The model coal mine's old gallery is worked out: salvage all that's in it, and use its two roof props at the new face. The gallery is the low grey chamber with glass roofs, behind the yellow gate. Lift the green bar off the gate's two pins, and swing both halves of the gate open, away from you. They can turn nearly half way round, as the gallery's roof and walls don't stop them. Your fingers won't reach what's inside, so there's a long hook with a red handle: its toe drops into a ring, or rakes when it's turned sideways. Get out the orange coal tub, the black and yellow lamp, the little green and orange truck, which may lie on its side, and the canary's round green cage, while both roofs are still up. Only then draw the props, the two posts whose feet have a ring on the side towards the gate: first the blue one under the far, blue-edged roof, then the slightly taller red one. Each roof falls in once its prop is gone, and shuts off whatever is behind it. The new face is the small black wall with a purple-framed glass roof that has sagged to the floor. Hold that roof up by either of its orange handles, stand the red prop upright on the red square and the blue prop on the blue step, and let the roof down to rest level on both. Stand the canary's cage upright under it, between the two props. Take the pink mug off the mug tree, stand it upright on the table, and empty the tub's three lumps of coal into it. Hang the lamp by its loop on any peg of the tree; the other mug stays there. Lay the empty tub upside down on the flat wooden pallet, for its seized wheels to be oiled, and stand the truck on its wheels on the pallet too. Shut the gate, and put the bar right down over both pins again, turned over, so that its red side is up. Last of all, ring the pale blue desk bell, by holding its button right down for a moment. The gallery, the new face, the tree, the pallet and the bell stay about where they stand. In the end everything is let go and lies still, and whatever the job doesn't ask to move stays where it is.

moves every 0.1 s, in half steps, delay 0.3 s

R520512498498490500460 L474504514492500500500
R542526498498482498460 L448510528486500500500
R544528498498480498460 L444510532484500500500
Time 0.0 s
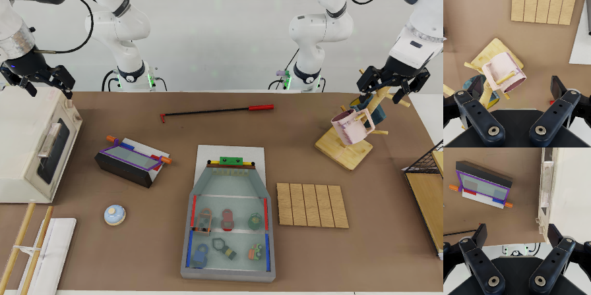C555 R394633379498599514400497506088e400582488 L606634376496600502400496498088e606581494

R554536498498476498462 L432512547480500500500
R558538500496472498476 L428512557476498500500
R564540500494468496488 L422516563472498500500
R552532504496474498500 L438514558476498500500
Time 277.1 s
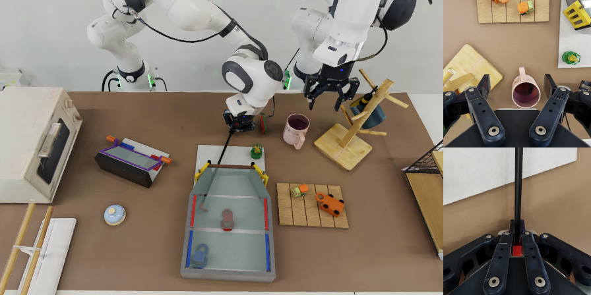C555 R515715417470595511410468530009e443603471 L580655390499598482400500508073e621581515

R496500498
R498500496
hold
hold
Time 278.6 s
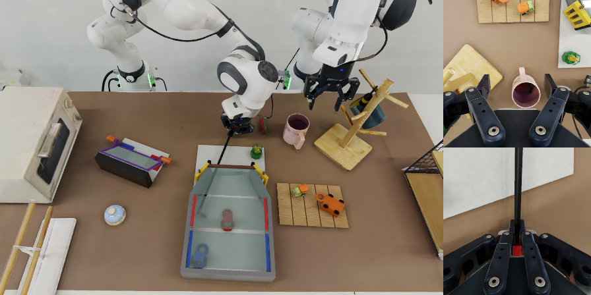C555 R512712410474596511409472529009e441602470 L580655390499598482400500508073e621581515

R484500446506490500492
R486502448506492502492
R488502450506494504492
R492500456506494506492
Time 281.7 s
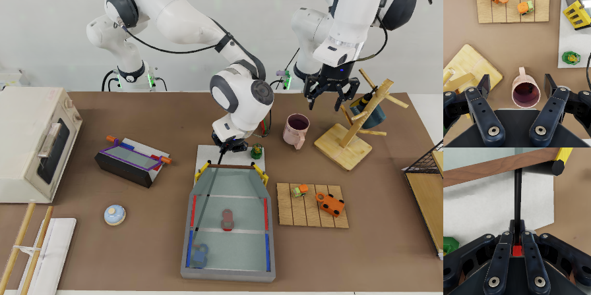C555 R505708388472595514408470524009e443610462 L580655390499598482400500508073e621581515

R496502488
R496502488
R496502488
R498502490
R500504492
R502502496
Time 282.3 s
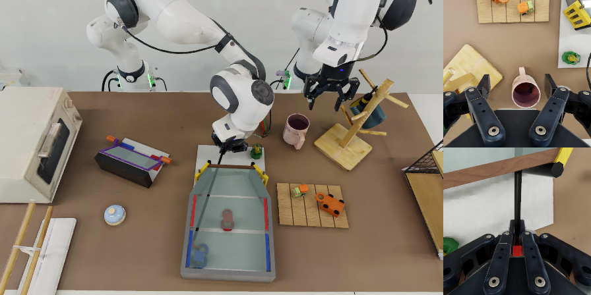C555 R505707387471595513408469523009e443611461 L580655390499598482400500508073e621581515

hold
hold
hold
hold
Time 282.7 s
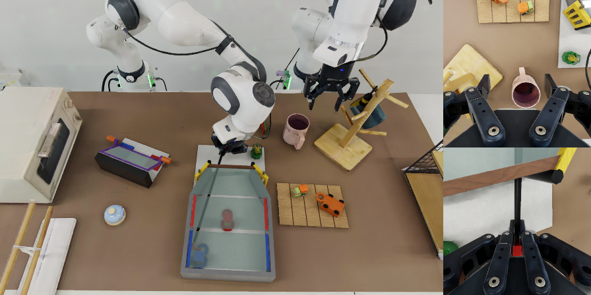C555 R505708386470595513408468523009e444612461 L580655390499598482400500508073e621581515

hold
hold
hold
hold
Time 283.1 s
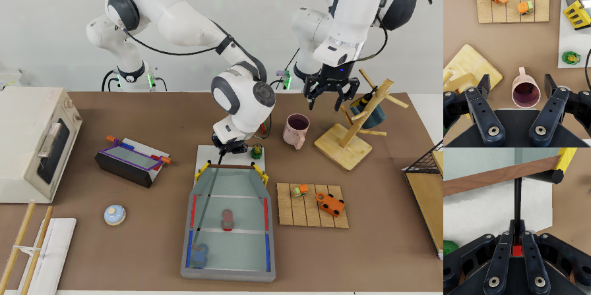C555 R505708387470595513408468523009e444612460 L580655390499598482400500508073e621581515

hold
R502506500
R502510502
R504514502
R506518502
R506514500
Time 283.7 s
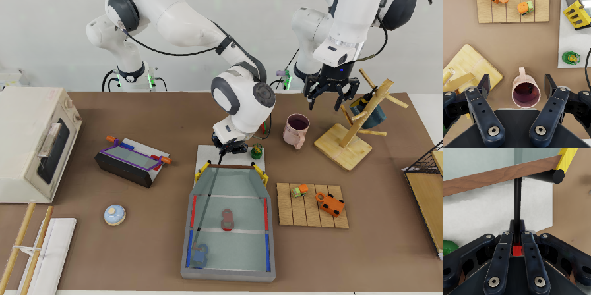C555 R505708387470595513408468522009e444612460 L580655390499598482400500508073e621581515

R510516498
R510518498
R510516498
R510512498
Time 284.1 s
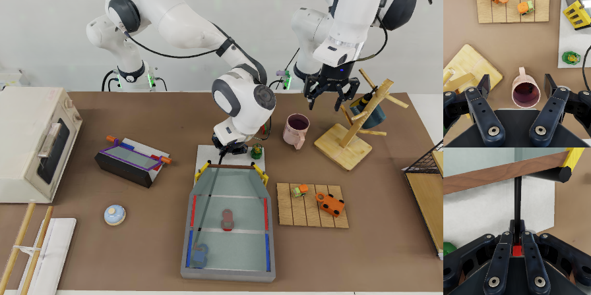C555 R505710387470594514408467522009e444613460 L580655390499598482400500508073e621581515

R510508498
R510508498
R510506498
R510506498
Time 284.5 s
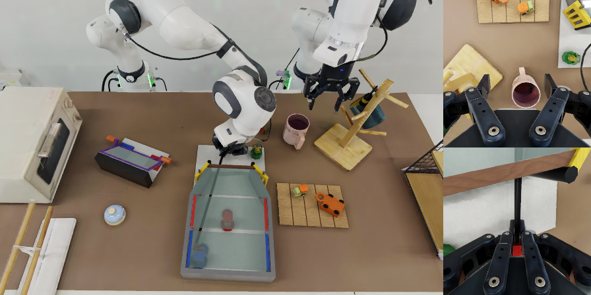C555 R505711387469594514408467522009e444614459 L580655390499598482400500508073e621581515

R510506498
R508506498
R508506498
R508506500
R506506500
R506504500
R504504502
R504502502
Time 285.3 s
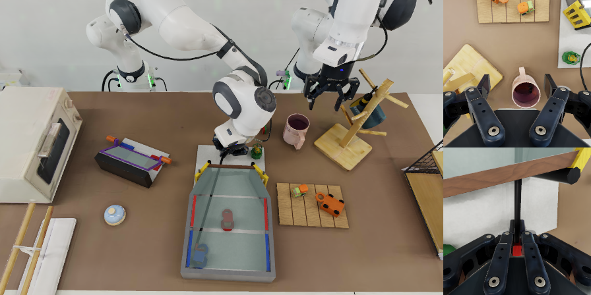C555 R506711387470594514408468522009e445614459 L580655390499598482400500508073e621581515

R502502502
hold
hold
hold
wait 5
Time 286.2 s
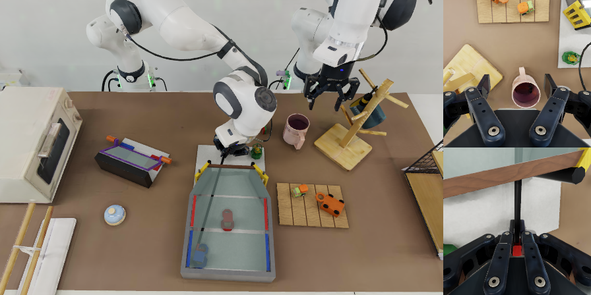C555 R507712387470595513408468522009e445614459 L580655390499598482400500508073e621581515

R496500500
R496500502
hold
hold
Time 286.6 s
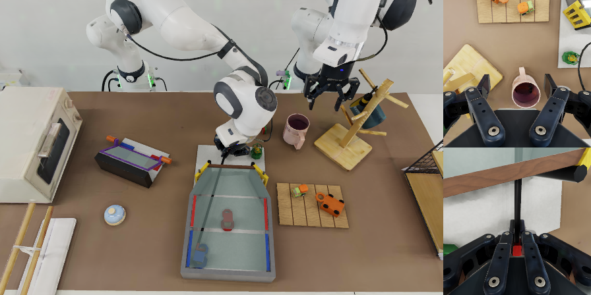C555 R507712387470595513408468522009e445614460 L580655390499598482400500508073e621581515

hold
R500500504
R500504508
R502506512502502500492
R504510514
R504506520
R506506526
R506504532504502500492
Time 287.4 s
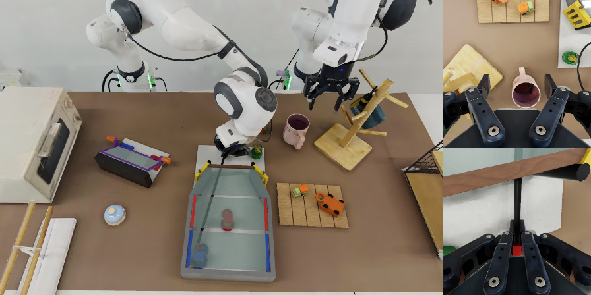C555 R507713387470595513408468523009e445614460 L580655390499598482400500508073e621581515

R506502540
R506498546504504498492
R506496552
R506494560504504498492
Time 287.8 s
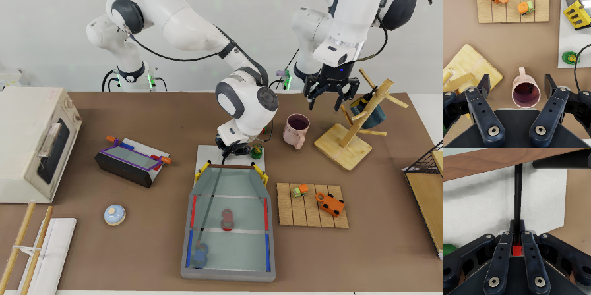C555 R508714390469594513409467524009e446614461 L580655390499598482400500508073e621581515

R508494564504506496492
R508492566504506496492
R508492566504506496492
R508492566504504498492
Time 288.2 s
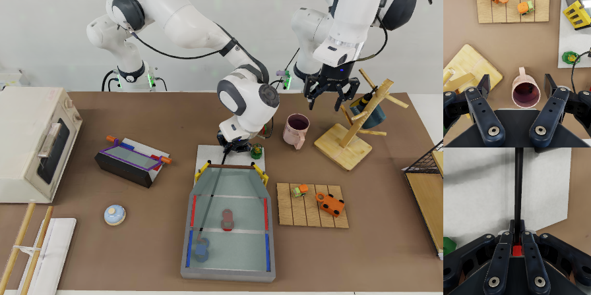C555 R509715395469594513409467525009e446612463 L580655390499598482400500508073e621581515

R510492566504504498492
R512494566504504496492
R514494566504504496492
R514492566504504496492
